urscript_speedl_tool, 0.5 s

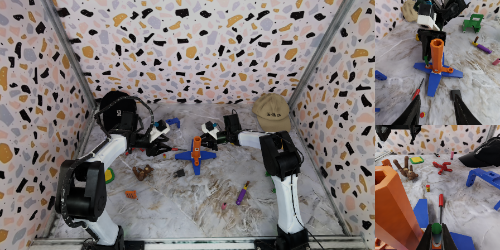R 68 788 573, -96 26 -6, -6 0 100, 11. L -66 702 498, 84 48 23, 28 -3 -96, 44. Camera 867, 2 76 65, 100 -3 0

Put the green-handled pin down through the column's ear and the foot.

speedl(in_tool([-0.012, -0.001, 0.004, 0.00, 0.00, 0.00]), a=5) # right
rq_move(255) # right
speedl(in_tool([0.000, 0.000, 0.000, 0.00, 0.00, 0.00]), a=5) # left
rq_move(134) # left
